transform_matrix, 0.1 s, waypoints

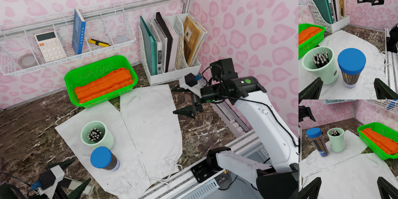R 251 -211 277, 41 82 -39, 89 -46 -2, 93. L 186 175 224, 35 -88 -32, -93 -37 -1, 85. Camera 39 0 744, 47 -23 -85, -44 -90 0
right matrix: 0.191 0.890 0.414 0.251 0.341 -0.455 0.823 -0.211 0.921 -0.016 -0.390 0.277; gripper: 0.093
left matrix: 0.111 -0.929 0.352 0.186 -0.296 -0.369 -0.881 0.175 0.949 -0.007 -0.316 0.224; gripper: 0.085

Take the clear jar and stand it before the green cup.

done
